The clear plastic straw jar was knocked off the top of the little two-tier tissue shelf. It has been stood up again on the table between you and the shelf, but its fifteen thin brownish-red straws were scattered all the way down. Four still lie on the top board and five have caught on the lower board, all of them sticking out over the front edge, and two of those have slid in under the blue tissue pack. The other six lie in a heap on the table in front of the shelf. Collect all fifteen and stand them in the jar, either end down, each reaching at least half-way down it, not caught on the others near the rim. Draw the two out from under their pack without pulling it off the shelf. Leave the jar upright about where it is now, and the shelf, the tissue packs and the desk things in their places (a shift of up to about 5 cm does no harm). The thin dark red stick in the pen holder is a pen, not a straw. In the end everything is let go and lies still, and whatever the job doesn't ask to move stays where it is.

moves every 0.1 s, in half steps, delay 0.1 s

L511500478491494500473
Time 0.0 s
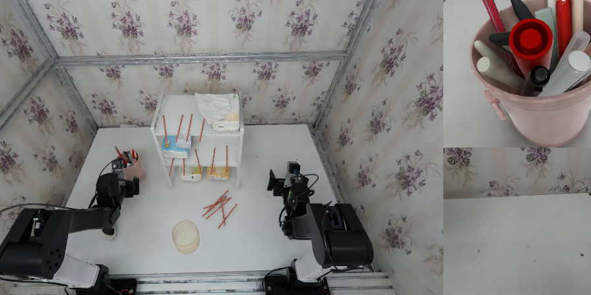C550 R562687381501520598600505497094 L401698378480547586598516513093

L522500455481488497473
L553460446486490497485
L576422446495492496500
L588394452502494496500
L589386455503494495500
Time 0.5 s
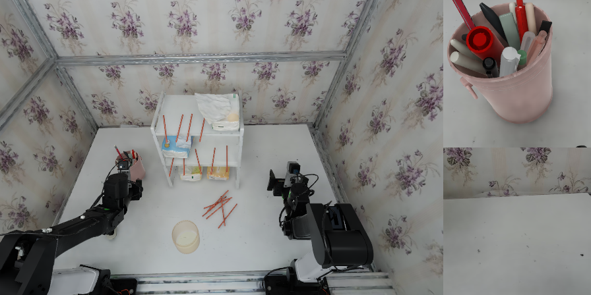C550 R562687381501520598600505497094 L419684370485548586599513510066

L585394450500492496500
L582400447499492497500
L581402444498492499500
L580396446501492498500
L577392447503492499500
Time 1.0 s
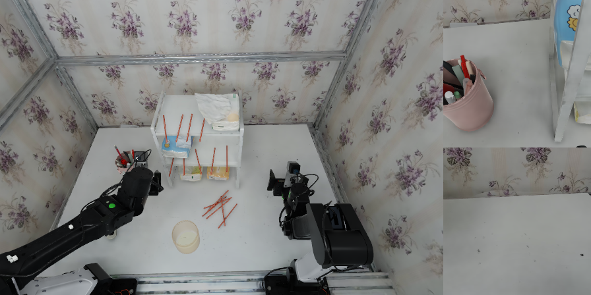C550 R562687381501520598600505497094 L441662363493545589600508504066

L579398448502492501500
L581400448502494501500
L585398450502496501500
L578402456504496500500
L573408460505498498500
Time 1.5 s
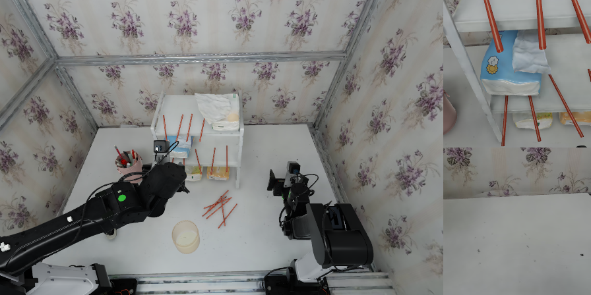C550 R562687381501520598600505497094 L466637354502541591600501498066

L553432468504496500500
L538448476504496500500
L512474488503494504500
L495490493502494505500
L487498498502494505500
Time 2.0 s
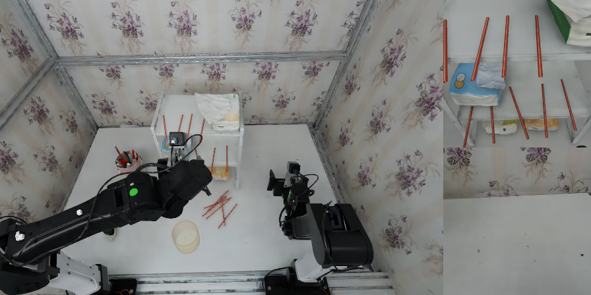C550 R562687381501520598600505497094 L476628349505539592600497496066

L489498499502494505500
L491496500503494504500
L491496500503496504500
L494496499503496504500
L498496499
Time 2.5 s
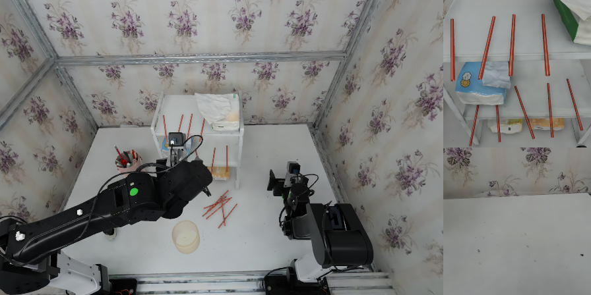C550 R562687381501520598600505497094 L475628349503539592600499498066

hold
hold
hold
hold
L524502532507510495500
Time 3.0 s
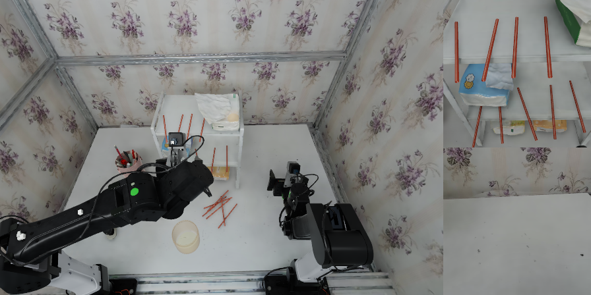C550 R562687381501520598600505497094 L475627349502538592600499498066

L547504563517518488500
L544534591514518494500
L529550604512516499500
L525528599510514498500
L528514592507512499500
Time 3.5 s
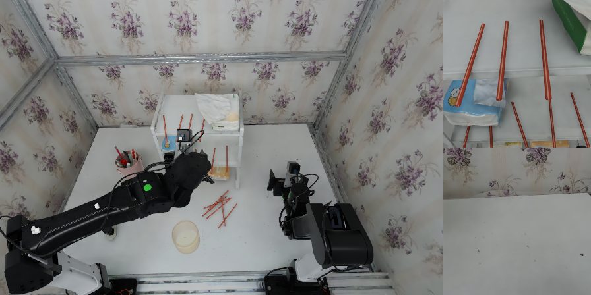C550 R562687381501520598600505497094 L477635364503534594600501496066

L527502580504512497500
L520496572504508495500
L515482547504508493500
L514480525505508494500
L515482510504510493500
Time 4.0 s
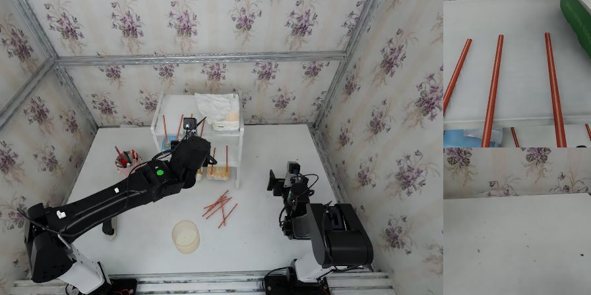C550 R562687381501520598600505497094 L479638376503534594600502496066

L514486507503508495500
L513488506503508495500
L510488507503508495500
L508492506502506496500
L505494504
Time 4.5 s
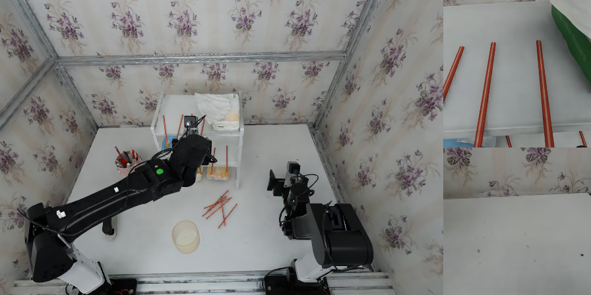C550 R562687381501520598600505497094 L480637376507533594600500493066

L501496503
hold
hold
hold
hold
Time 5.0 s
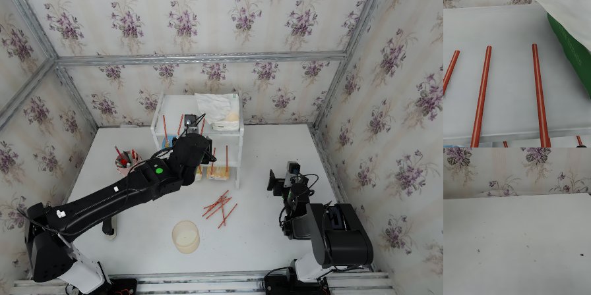C550 R562687381501520598600505497094 L480636377508533594600499492066

hold
L498498499500500500460
L498500499500500500460
L498500499500500500460
L498500499500500500472
L498500499500500500483
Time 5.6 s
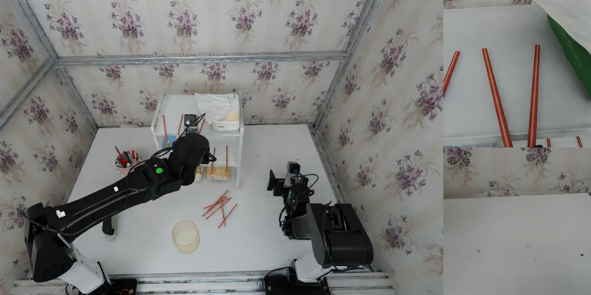C550 R562687381501520598600505497094 L480636377508533594600499492005

L500500500500500500495
hold
hold
L484500465494492504496
L466500432488486505496
L461504376481488506496
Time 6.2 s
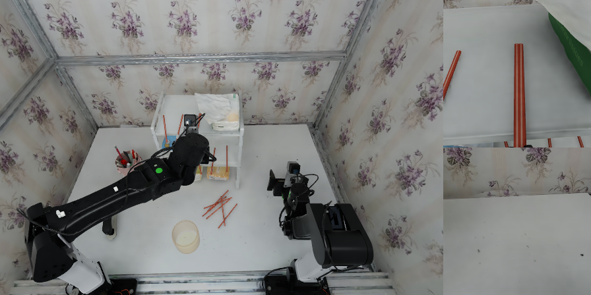C550 R562687381501520598600505497094 L479636375505534594600500494005

L465508331477494506496
L472520326462498501496
L474532345448496497496
L477558370429490494496
L484586383416486494496
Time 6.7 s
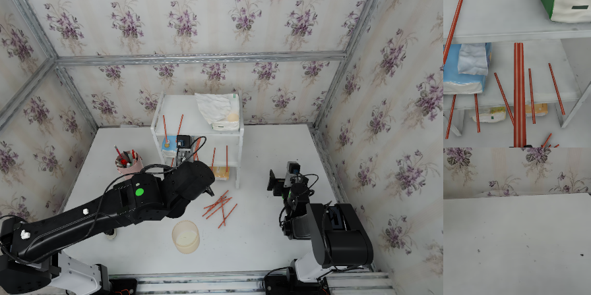C550 R562687381501520598600505497094 L480632345513551585599490490004

L495614384402486499496
L500624377397488501496
L501616376397488501496
L501604376398488499500
L499592388409486500500
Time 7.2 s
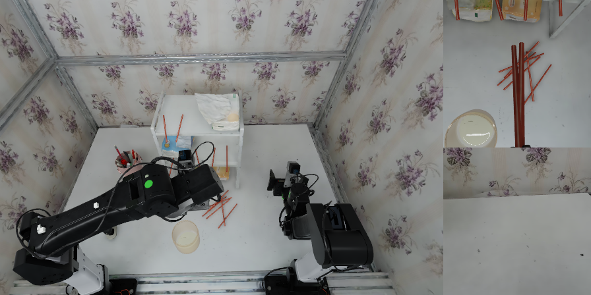C550 R562687381501520598600505497094 L484649327516587546598481503003

L498584401416486503500
L490570426434486508498
L484564441447488512498
L481550457464492514498
L480536468478494514498
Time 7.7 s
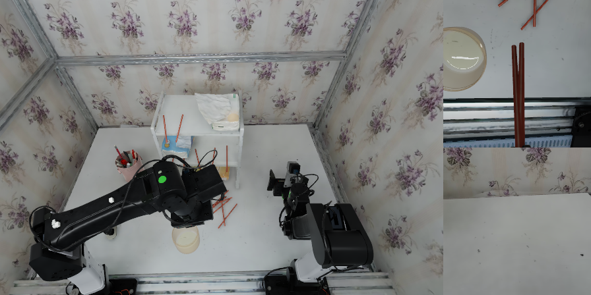C550 R562687381501520598600505497094 L486658316518597513597480515003

L479526479486496515498
L478524485488496514498
L478524487490496515498
L478524487490496515498
L480520490493496514498
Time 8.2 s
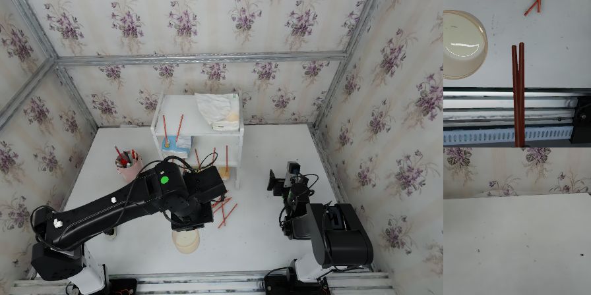C550 R562687381501520598600505497094 L486659314517598509597482516003

L486514493495498511498
L491508496497498505498
L495502497
hold
hold
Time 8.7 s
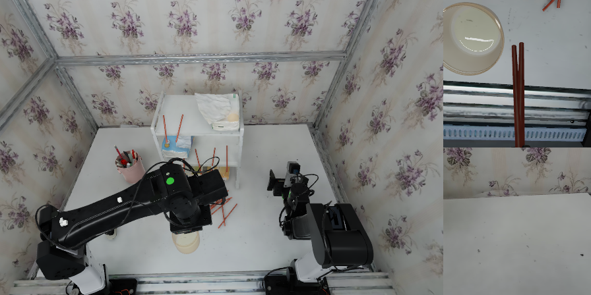C550 R562687381501520598600505497094 L484661313511599507598488518003

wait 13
L485500490504500497498
L468502480509500495498
L450520471507502495498
L445532471506506492498
L463562498500504496498
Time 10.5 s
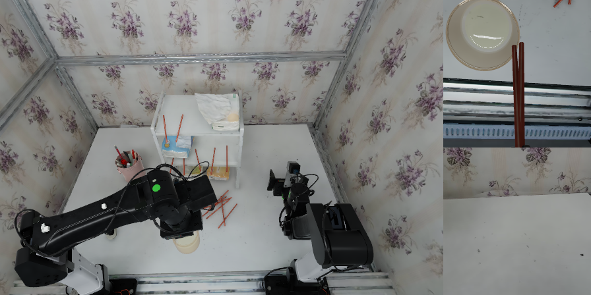C550 R562687381501520598600505497094 L475663309514599508597485518002

L482584522494504499498
L503596539490502502498
L508600546487502503498
L512588539488504501498
L511578532488506501498
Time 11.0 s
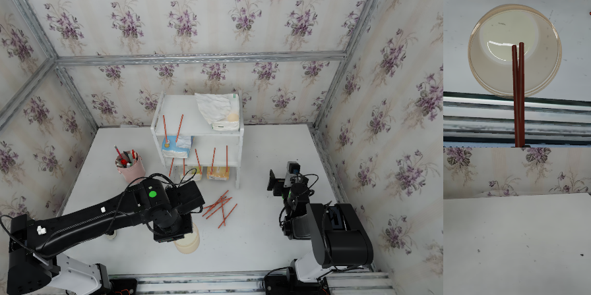C550 R562687381501520598600505497094 L471679314511599503597489521002

L506562523490506502498
L503552517492504503498
L503538508494504504498
L501528503494504504498
L500520500496504505498
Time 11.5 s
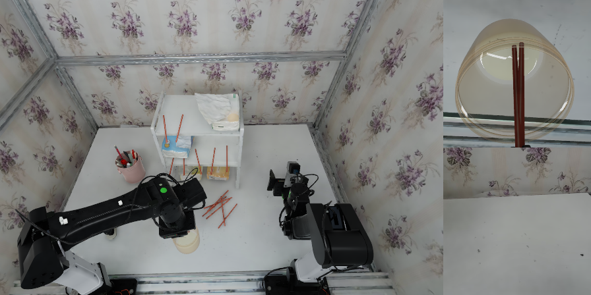C550 R562687381501520598600505497094 L471686317511599500597489521002

L498520499496504505498
L498518499496504505498
L498518499496504505498
L496516498496502505498
L496510498
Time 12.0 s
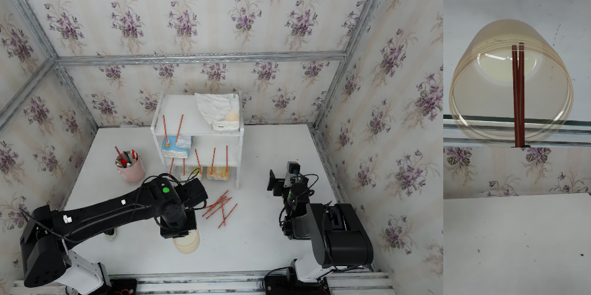C550 R562687381501520598600505497094 L471688318510599498598491520002

L498504499
hold
hold
L486484506505498507540
L472466511509496513540
